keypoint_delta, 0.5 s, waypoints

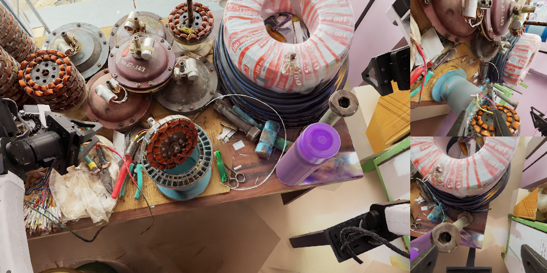R 344 560 331, -15 89 42, 93 -1 36, 94. L -224 652 233, 55 66 52, 35 -74 57, 30. Camera 870, 0 94 33, 100 0 0

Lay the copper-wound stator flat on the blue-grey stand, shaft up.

L539560556545458474568454475
